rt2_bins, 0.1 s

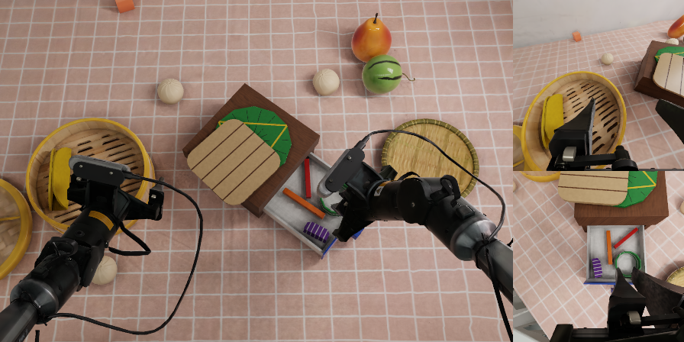R 296 -136 95, 29 34 -89, 75 -66 0, 20. L 352 219 115, 78 -18 -60, -27 -96 -6, 99. Camera 16 7 941, 38 0 -93, -5 -100 -2

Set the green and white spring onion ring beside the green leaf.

0 129 129 129 128 128 128 205 125 120 127 131 123 115 1
